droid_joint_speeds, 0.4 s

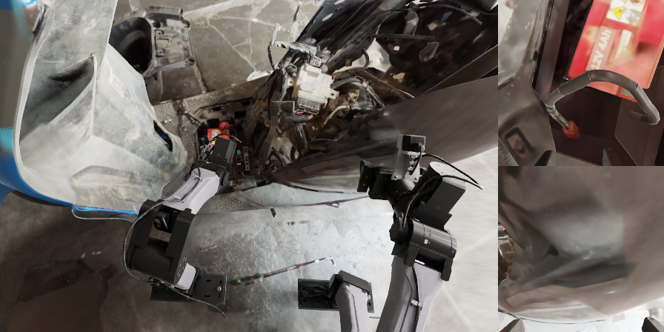R joints -20 51 66 -50 -15 -10, 274 -257 312, 83 -1 -56, -3 -100 -1, 92. L joints -15 94 51 -25 -14 -37, 348 167 45, 42 16 -89, 42 -91 3, 37. Camera -15 42 930, 40 2 -92, 5 -100 1

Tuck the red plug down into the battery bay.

[0.00, 0.00, 0.00, 0.00, 0.00, 0.00, 0.00, 0.04, -0.01, 0.40, -0.50, 0.17, 0.31, 0.46]
